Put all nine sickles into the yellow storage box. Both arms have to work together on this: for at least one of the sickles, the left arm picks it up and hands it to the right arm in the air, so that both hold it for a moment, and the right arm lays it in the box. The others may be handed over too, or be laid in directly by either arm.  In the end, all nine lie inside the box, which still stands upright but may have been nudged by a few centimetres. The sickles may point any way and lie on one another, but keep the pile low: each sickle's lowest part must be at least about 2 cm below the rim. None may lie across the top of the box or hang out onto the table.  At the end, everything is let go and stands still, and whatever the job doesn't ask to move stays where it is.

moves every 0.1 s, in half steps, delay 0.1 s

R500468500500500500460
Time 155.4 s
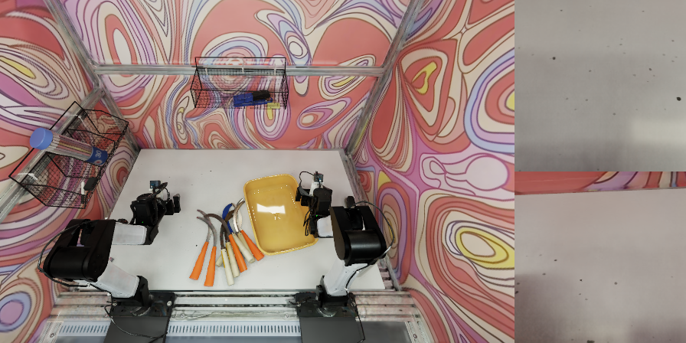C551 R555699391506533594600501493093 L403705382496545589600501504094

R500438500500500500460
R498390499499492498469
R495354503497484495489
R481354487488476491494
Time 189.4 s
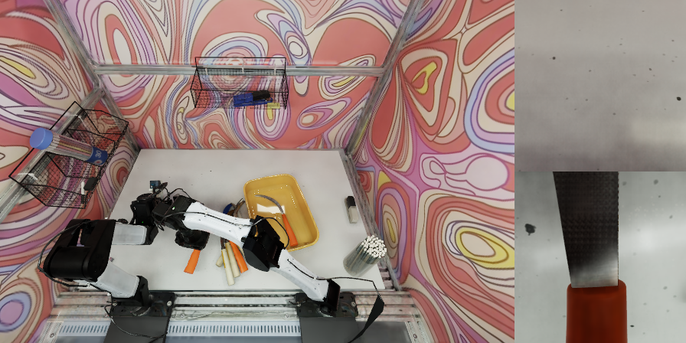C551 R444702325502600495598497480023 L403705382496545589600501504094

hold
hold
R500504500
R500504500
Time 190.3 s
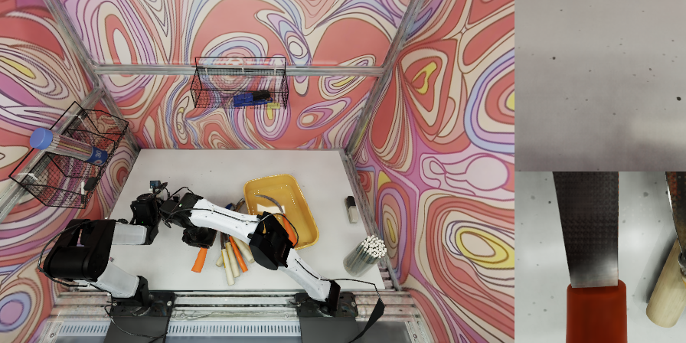C551 R453699326503600494598496482023 L403705382496545589600501504094

R572484540504486499490
R573492538502484499490
R574500534503482497490
R577502537503482497490
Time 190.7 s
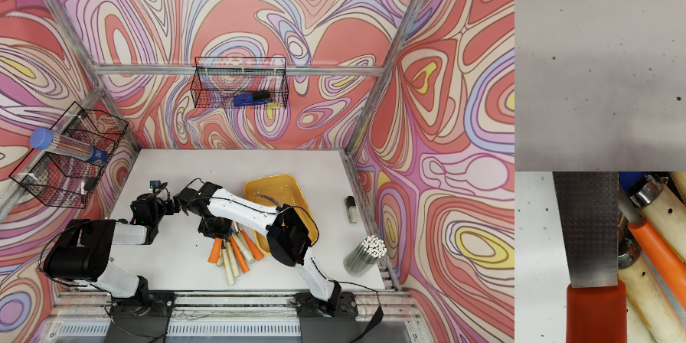C551 R465694332503600496599496486023 L403705382496545589600501504094

R577504539503480497490
R575506536502480499490
R577508537503480497490
R579508538503480497490
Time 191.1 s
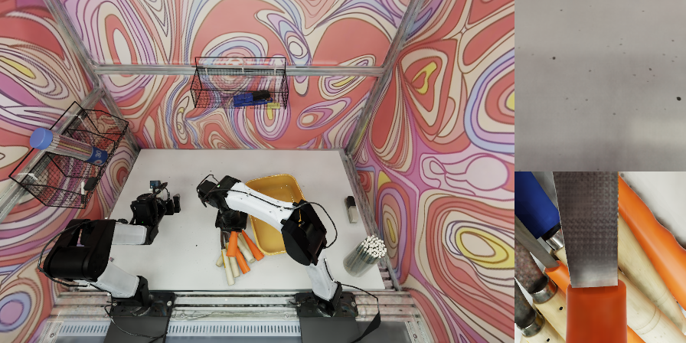C551 R479693337505600497600495493024 L403705382496545589600501504094

R575508536503480497490
R577510537503480497490
R580510536503480497490
R578512535503480497490
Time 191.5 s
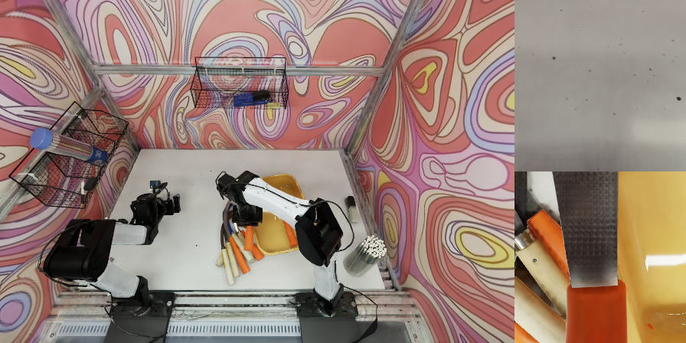C551 R492693342507600498600493499024 L403705382496545589600501504094

R580510536501480496490
R579510538501480496490
R578512535501480496490
R576526533501482498490
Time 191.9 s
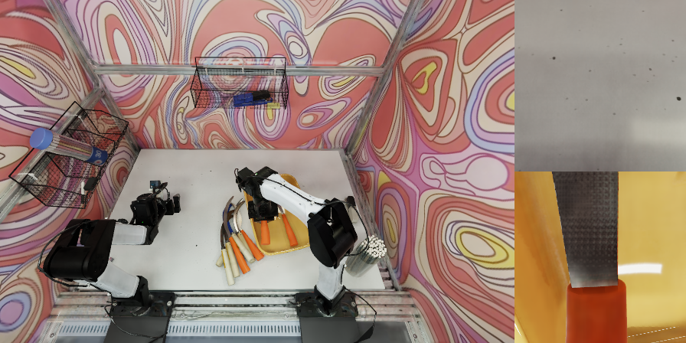C551 R506694347508600500600492505024 L403705382496545589600501504094

R572540532501484498490
R565546530501486498490
R539564523500488500490
R518578517502490501490
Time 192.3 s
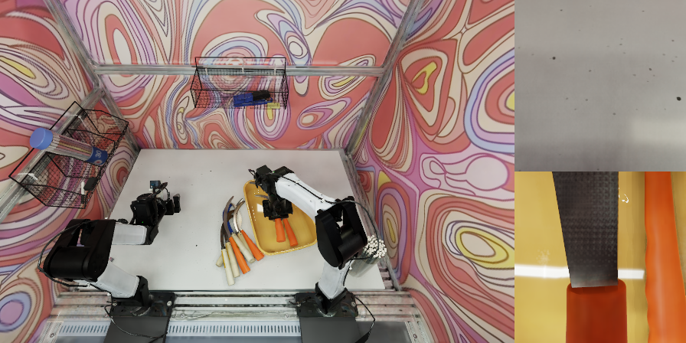C551 R518698351510600500599490510024 L403705382496545589600501504094

R505584514501492502490
R498566514
R498562516
R496564514
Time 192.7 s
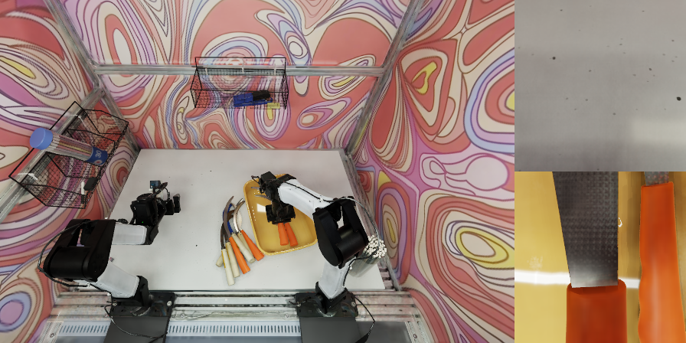C551 R520707351509600502599491513024 L403705382496545589600501504094

R500568506
R501564504
R501556502
R501550502
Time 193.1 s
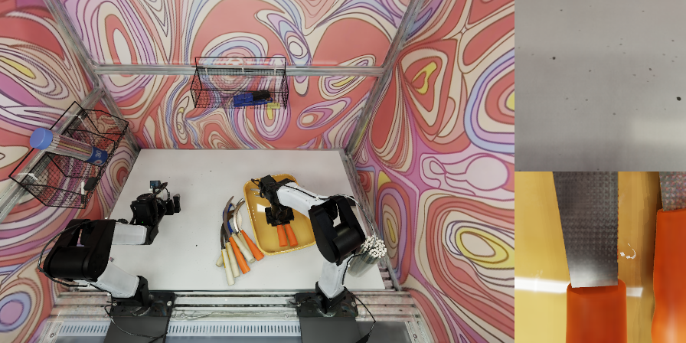C551 R520713352508600503599491513024 L403705382496545589600501504094

R502548501
R502548499494500498490
R503548497494500498490
R503546495492500498490
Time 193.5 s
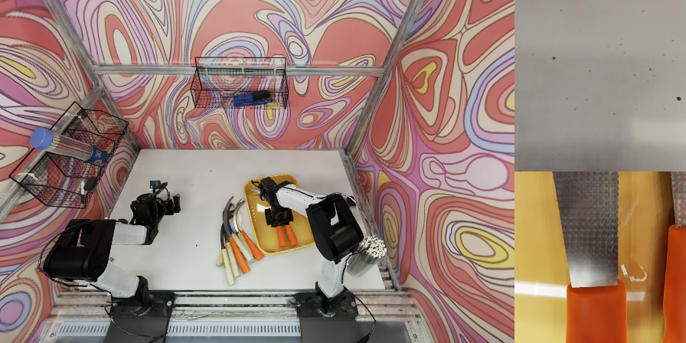C551 R519716353508600503599492513024 L403705382496545589600501504094

R503540497492500498490
R503534497493500496490
R505530495492500498490
R506528493492500498490
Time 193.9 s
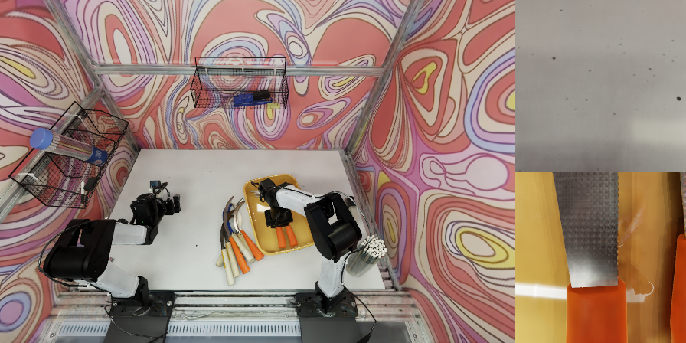C551 R519718353508600504599492513024 L403705382496545589600501504094

R506528493492500498490
R506528493493500496490
R504526491493500496490
R503516495
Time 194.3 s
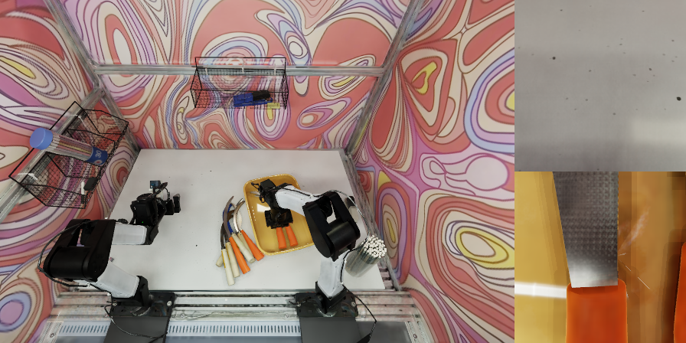C551 R520720353509600502599491513024 L403705382496545589600501504094

R501506496
hold
hold
R500500500499500502514
R500500500499500502513
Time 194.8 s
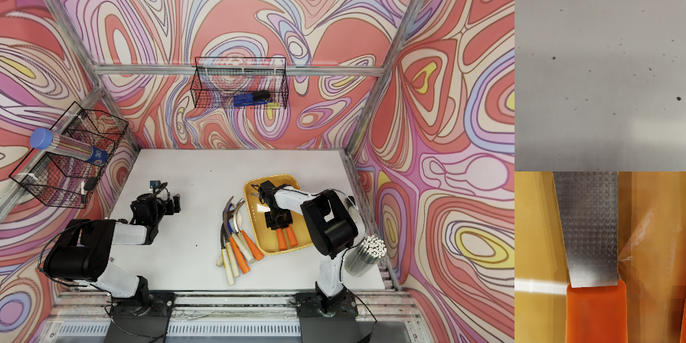C551 R520721352509600501599491514024 L403705382496545589600501504094

R500500500499500502511
hold
hold
hold
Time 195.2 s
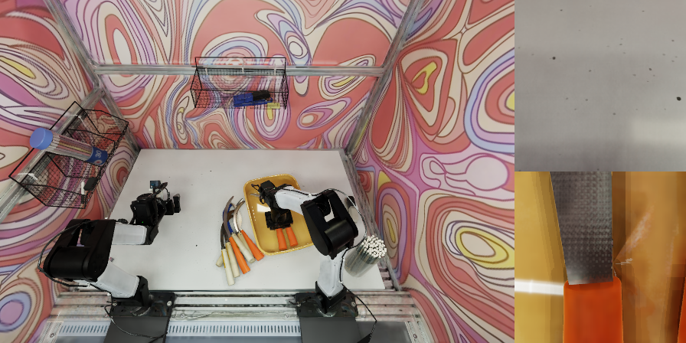C551 R520721353509600501599491514034 L403705382496545589600501504094

R498470499
R498442499
R498400499
R497364505
R496344501505498503500
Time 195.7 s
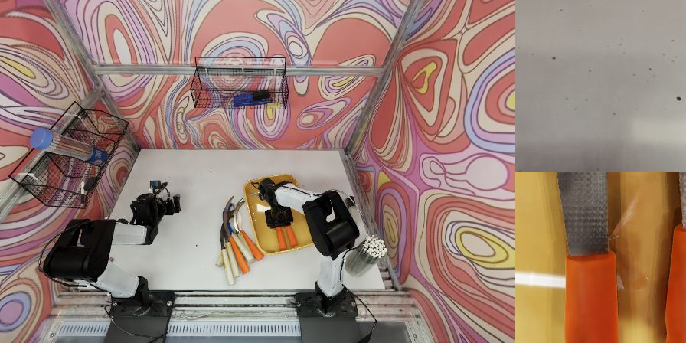C551 R520715353509600500599491514034 L403705382496545589600501504094

R497344489503494503500
R481362462501490502500
R460376442503484503500
R440410428503482503500
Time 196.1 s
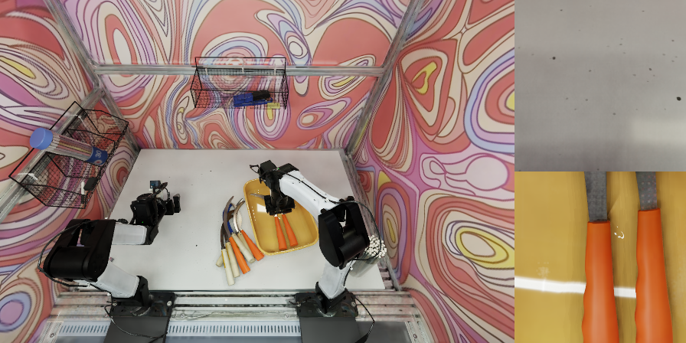C551 R517694354506600505598493516034 L403705382496545589600501504094

R430434428507482506500
R436456437507488506500
R434464445508492508500
R431466449512492509500
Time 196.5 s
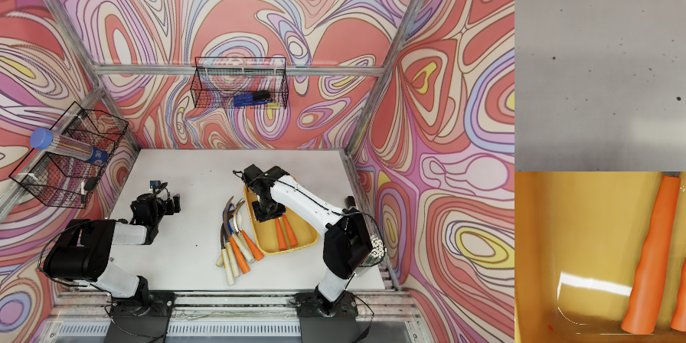C551 R506686344504600508596494529034 L403705382496545589600501504094

R428466450513492512500
R426464451515492512500
R427462456517494513500
R429462463517496513500
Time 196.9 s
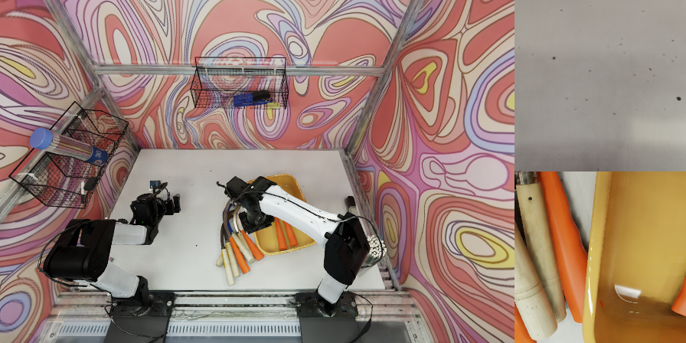C551 R496685334501600509593495537034 L403705382496545589600501504094

R445464481515500512500
R454468488515502512500
R459472491514504510500
R459474489513502507500
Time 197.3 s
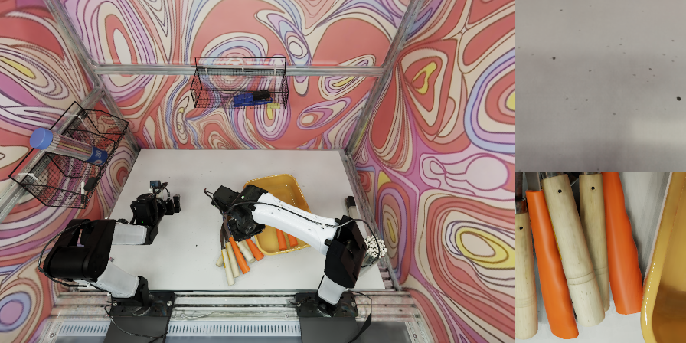C551 R488683328497599512591497541034 L403705382496545589600501504094

R457476489511502507500
R464480495511502507500
R472486497509504504500
R476486498509504504500
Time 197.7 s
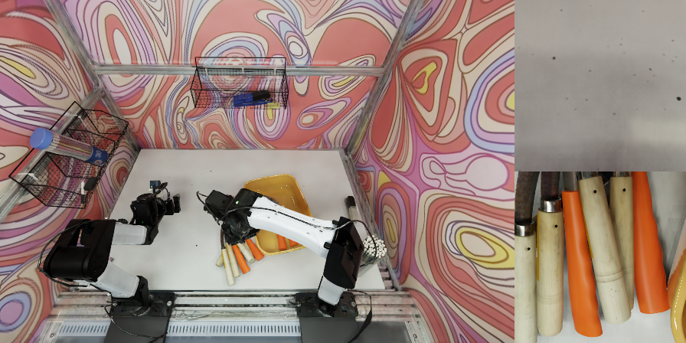C551 R483681325495599514591498542034 L403705382496545589600501504094

R473484499509504504500
R471484499509502504500
R473484499509502504500
R479486501507502504500
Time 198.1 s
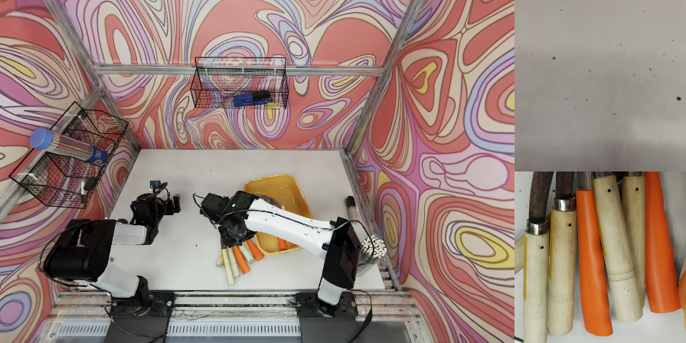C551 R481681324494599515590499543034 L403705382496545589600501504094

R484486504507504504500
R486486507507504504500
R488486505508504502500
R488486507508502502500
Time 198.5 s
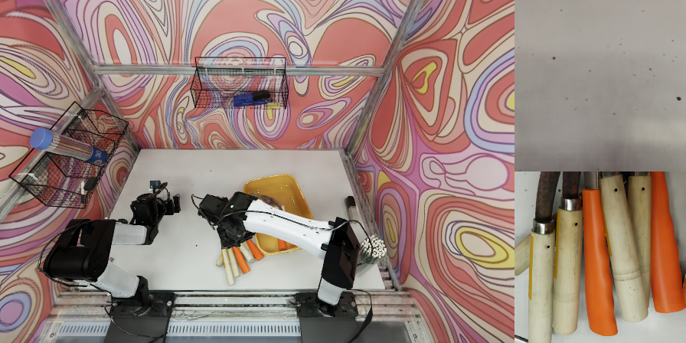C551 R480681323494599515590499543034 L403705382496545589600501504094

R488486505508502502500
R493490504506502502500
R497494503
hold
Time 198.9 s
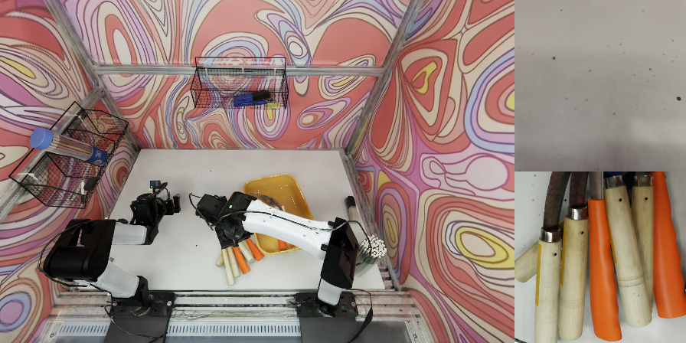C551 R479679324493598518591498542034 L403705382496545589600501504094

hold
hold
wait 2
R507524483499498498494
R513548468499498496494
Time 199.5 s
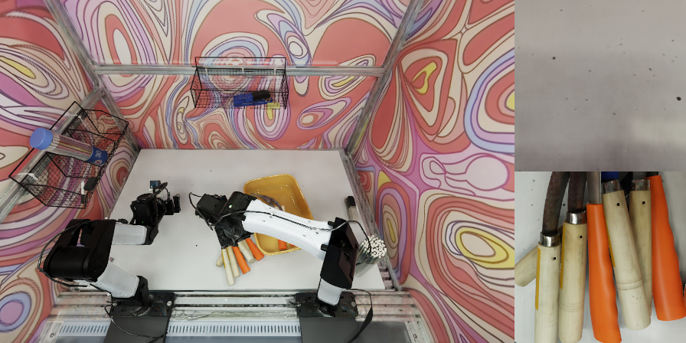C551 R479679324493598519591498541034 L403705382496545589600501504094

R521572454500498492500
R523572452502498494500
R517558459506498502500
R512554464507500504500
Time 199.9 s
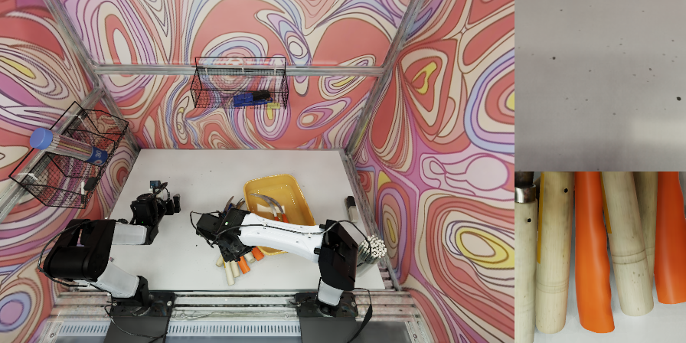C551 R483692317502599517589490544030 L403705382496545589600501504094

R511556466507500506500
R508556469505502505500
R505540481505502505500
R500532494504502507500
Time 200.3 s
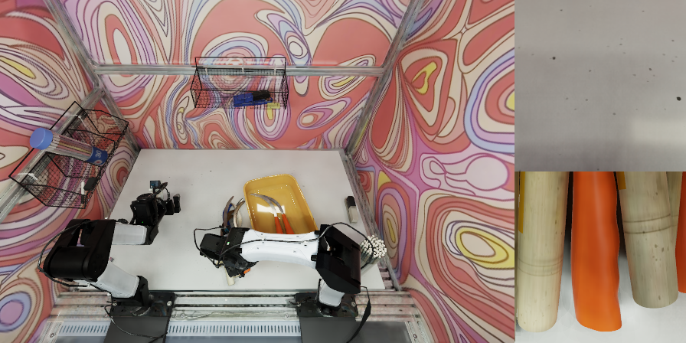C551 R486702310505598518588487546030 L403705382496545589600501504094

R497530503504502509500
R501536504504502507500
R503534505503502505500
R503530505
